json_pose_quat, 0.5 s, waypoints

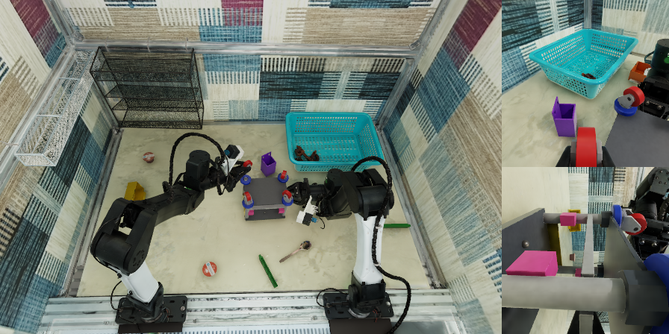R 344 -97 82, -3 100 0, 1 0 100, 6. L 389 27 183, 50 -82 -27, -85 -52 0, 19. Camera -168 33 982, 57 -3 -82, -2 -100 1
{"right": {"position": [0.344, -0.097, 0.082], "rotation": [0.016, 0.006, -0.708, -0.706], "gripper": 0.006}, "left": {"position": [0.389, 0.027, 0.183], "rotation": [0.298, 0.694, -0.389, 0.528], "gripper": 0.019}}

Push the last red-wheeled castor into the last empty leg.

{"right": {"position": [0.343, -0.097, 0.082], "gripper": 0.000}, "left": {"position": [0.390, 0.024, 0.160], "rotation": [0.300, 0.710, -0.388, 0.505], "gripper": 0.000}}
